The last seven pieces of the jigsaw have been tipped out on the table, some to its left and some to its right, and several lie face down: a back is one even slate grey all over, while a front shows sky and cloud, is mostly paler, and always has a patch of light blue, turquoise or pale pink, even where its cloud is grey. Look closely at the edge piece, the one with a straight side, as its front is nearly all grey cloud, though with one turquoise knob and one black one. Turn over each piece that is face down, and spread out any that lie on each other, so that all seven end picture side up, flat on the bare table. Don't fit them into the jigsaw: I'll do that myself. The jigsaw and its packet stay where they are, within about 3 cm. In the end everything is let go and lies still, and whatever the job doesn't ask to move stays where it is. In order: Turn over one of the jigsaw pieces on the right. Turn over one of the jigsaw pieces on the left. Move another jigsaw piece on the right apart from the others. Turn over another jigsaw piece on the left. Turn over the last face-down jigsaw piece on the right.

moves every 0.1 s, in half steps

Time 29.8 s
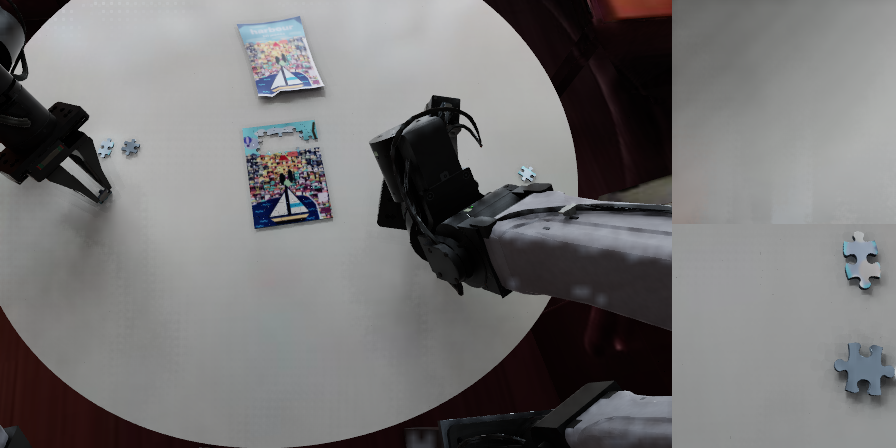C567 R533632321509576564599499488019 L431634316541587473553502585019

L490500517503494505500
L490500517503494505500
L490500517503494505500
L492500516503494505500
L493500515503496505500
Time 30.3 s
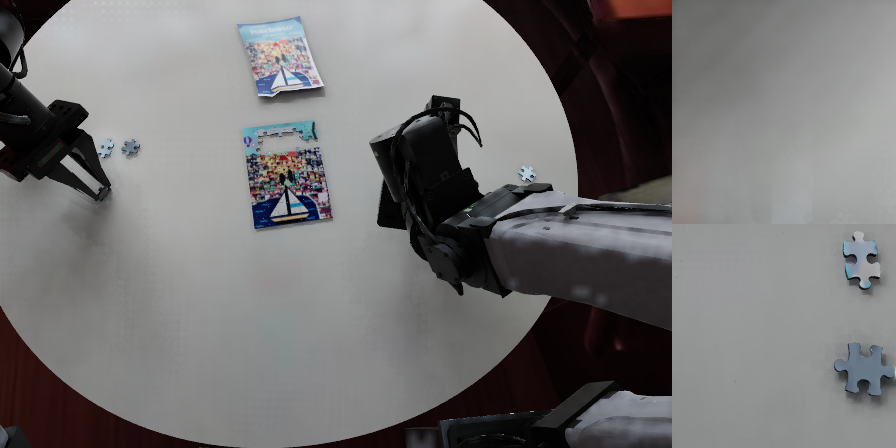C567 R533632321509576564599499488019 L431634317540588473552502585019

L494500512
L494500509
L496502505
hold
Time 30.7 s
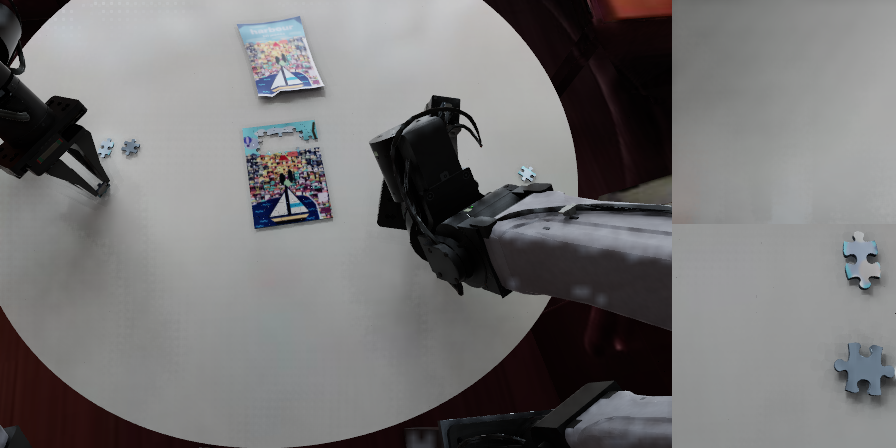C567 R533632321509576564599499488019 L431634318540588475551501586019

hold
hold
hold
hold
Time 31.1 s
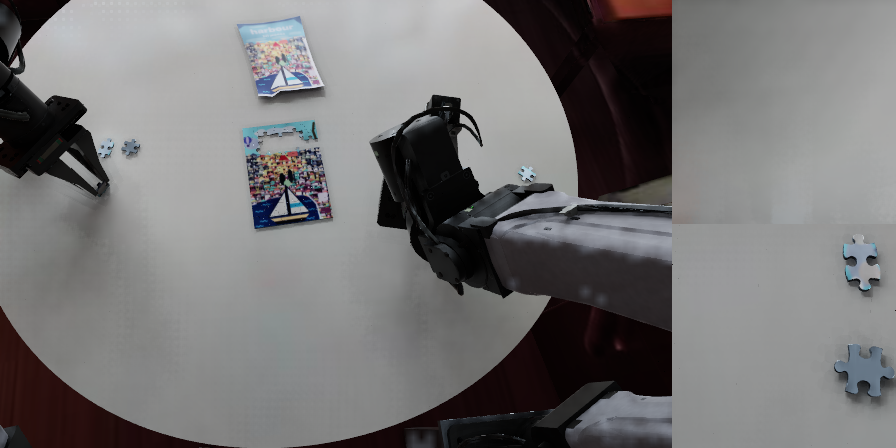C567 R533632321509576564599499488019 L430634318540588475551501586019

hold
hold
R497500500498500501524 L505498494499502498529
R497500500498500501524 L509498491496502498529
R495486503503500505514 L523496484490506497517
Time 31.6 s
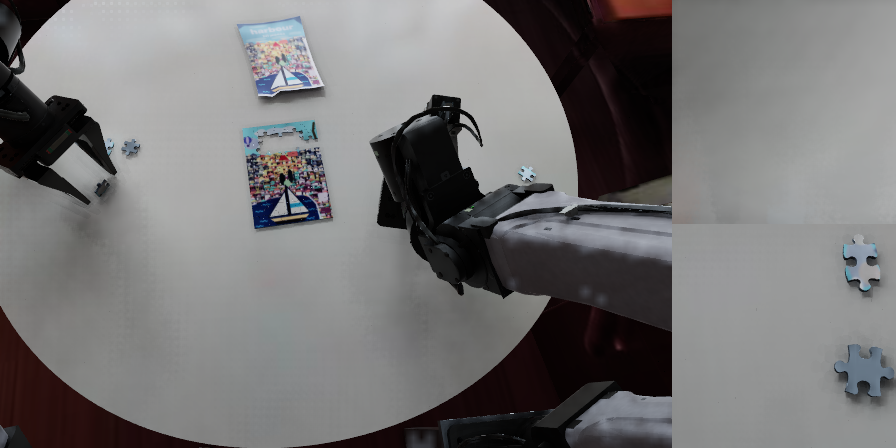C567 R533632321509576564599499488041 L430634318539588475551501586047

R495472506507500507500 L537496476488510496500
R495474506507500507500 L548494468484514494500
R495486503 L558492464482518496500
L545492466482514496500
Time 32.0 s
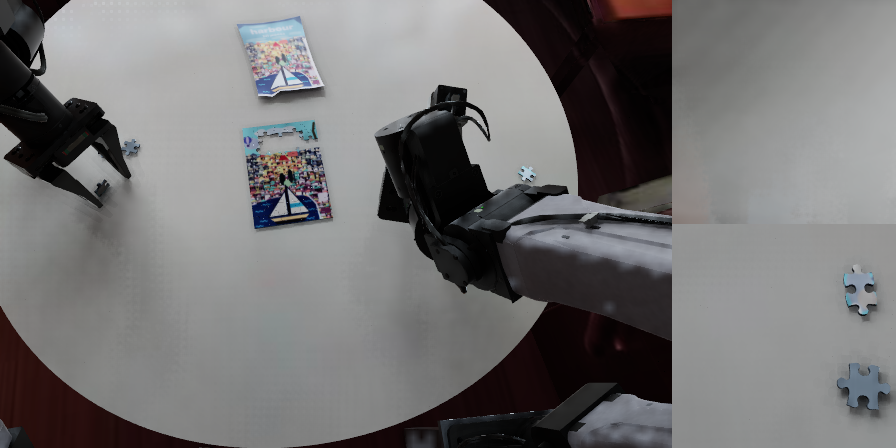C567 R532628322507573568599502488041 L436634317538588471556503583047

R499506498 L528492470485508496500
R499506498 L514492475488504496500
R498506497 L509492479490502497500
R496506498 L511492480490502497500
